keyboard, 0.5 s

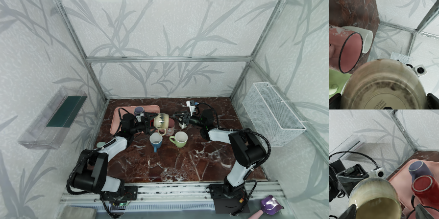R 67 659 508, -94 -3 34, 25 62 74, 65. L -54 687 479, 83 21 51, 5 -95 31, 95. Camera 889, 0 77 64, 100 0 0

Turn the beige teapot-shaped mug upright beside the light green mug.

R> r1 s1 q1 L> d1 r8 s1 i1 x41
